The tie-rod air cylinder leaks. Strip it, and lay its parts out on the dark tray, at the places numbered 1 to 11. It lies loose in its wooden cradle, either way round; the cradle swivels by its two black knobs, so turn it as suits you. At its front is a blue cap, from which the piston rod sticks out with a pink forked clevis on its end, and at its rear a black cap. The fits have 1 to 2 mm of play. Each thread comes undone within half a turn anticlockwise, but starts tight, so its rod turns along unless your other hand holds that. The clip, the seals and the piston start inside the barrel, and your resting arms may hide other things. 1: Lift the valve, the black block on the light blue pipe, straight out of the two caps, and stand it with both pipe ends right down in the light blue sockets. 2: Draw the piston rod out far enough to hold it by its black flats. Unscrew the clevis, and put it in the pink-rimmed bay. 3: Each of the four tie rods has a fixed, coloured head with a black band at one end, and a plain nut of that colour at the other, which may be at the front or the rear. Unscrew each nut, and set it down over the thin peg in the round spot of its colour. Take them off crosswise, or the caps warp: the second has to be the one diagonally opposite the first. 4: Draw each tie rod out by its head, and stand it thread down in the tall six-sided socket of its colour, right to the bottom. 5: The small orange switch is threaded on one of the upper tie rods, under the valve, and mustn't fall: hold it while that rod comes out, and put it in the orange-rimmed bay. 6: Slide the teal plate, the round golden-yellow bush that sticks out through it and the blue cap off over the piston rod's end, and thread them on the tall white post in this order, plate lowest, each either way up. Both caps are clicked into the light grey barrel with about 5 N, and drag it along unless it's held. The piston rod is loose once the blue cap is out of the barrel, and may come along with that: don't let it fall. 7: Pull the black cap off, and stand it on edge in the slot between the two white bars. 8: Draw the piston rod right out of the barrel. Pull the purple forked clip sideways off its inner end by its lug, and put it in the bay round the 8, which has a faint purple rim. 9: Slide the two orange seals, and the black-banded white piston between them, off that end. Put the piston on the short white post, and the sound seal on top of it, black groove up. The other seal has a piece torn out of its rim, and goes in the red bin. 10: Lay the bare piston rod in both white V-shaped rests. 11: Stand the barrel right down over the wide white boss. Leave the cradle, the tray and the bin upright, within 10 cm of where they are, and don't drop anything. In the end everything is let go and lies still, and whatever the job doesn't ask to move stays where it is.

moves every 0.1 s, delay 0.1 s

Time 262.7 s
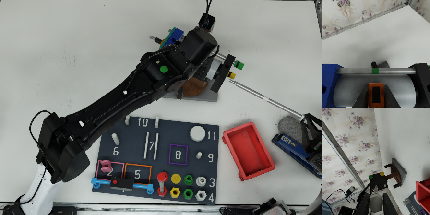C570 R595701320470529591483592465018 L530697365537568564587500450020

R495495500502497504490
R496497500501498503490
R498499500
hold
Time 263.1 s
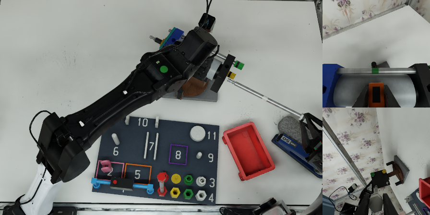C570 R594699320467526591481592467018 L530697365537568564587500450020

hold
hold
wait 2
R501498499500497496490
R500496499500494492490
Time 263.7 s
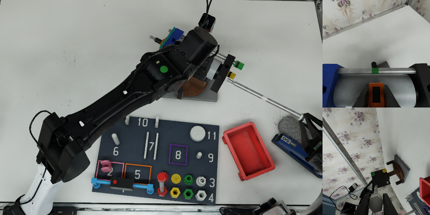C570 R594699320466526590481592466018 L530697365537568564587500450020

R495489499500490487490
R488486497500487483490
R479481496499485481490
R472479495498484479490
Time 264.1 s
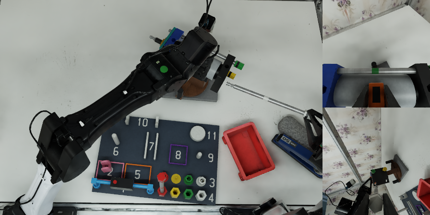C570 R594693321462529588496595468018 L530697365537568564587500450020

R467478494498485480490
R467477492499486480490
R474484492498491485490
R476484493498492486490
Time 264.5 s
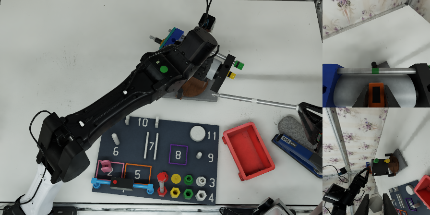C570 R585682321454535582522594472018 L530697365537568564587500450020

R475484493498492485490
R477484494499493486490
R477480493501493485490 L501497501
R477480492501493485490 L501494500
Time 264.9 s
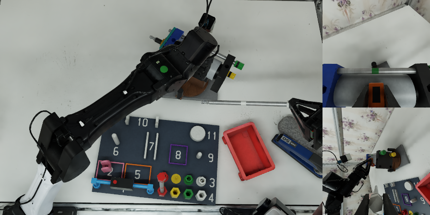C570 R576674320450540577537590478018 L530697365537568564587500450020

R480483494500494486490 L501493501
R479481492502493485490 L503489500
R478481491503493484490 L504486501
R482484491502494485490 L505485501501501497490
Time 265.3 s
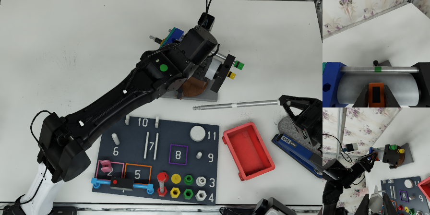C570 R568666319448543573551585486018 L529697365534570563587501451020

R481481489504493484490 L506476501502501496490
R480480487505493482490 L507468501502501496490
R476478484507490481490 L509473491501505499490
R476478482509490480490 L509483480498509503490
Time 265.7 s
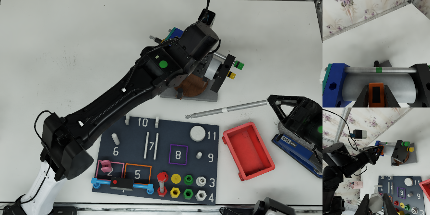C570 R558657315445546569564577500018 L529692366534570563587501451020

R489488488506495485490 L507495479497509503490
R492492488505496485490 L507502471496512506490
R491492487506495485490 L510506462495516507490
R492494489505495486490 L510504463496515506490
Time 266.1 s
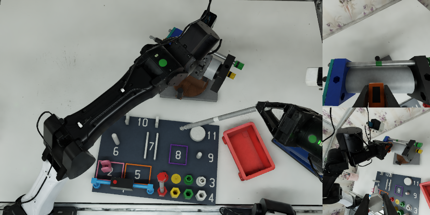C570 R550649309443548567573566515018 L527694362531575559585506447020

R493494489506495487490 L507499460496516505490
R495496489507495486490 L503500459495516505490
R494496489507494486490 L502498461496516503490
R494496488508494486490 L502496459496516502490
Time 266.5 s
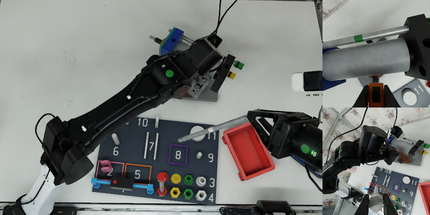C570 R544646303440550562577557528018 L526704352526583549577513437020

R496497488508494487490 L502495458497517502490
R496499489508494487490 L503494460497517501490
R497499488508494488490 L501497459496517502490
R496500487509493487490 L500498459496517502490
